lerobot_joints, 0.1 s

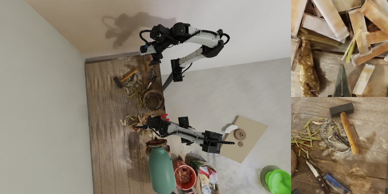R joints -7 62 76 -66 -13 -16, 266 -255 284, 61 15 -78, 24 -97 0, 87. L joints -20 83 47 -45 2 -31, 242 169 49, 13 -8 -99, 20 -97 11, 18. Camera 313 93 960, -1 -14 -99, -100 9 0
{"right_j1.pos": -7.1, "right_j2.pos": 62.2, "right_j3.pos": 75.7, "right_j4.pos": -66.5, "right_j5.pos": -12.8, "right_j6.pos": -16.2, "right_grip.pos": 93, "left_j1.pos": -19.6, "left_j2.pos": 83.3, "left_j3.pos": 46.9, "left_j4.pos": -44.9, "left_j5.pos": 2.1, "left_j6.pos": -31.1, "left_grip.pos": 19}

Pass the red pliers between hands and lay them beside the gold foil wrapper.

{"right_j1.pos": -7.1, "right_j2.pos": 62.2, "right_j3.pos": 75.7, "right_j4.pos": -66.5, "right_j5.pos": -12.8, "right_j6.pos": -16.2, "right_grip.pos": 93, "left_j1.pos": -20.1, "left_j2.pos": 83.2, "left_j3.pos": 46.6, "left_j4.pos": -44.6, "left_j5.pos": 0.5, "left_j6.pos": -30.4, "left_grip.pos": 0}
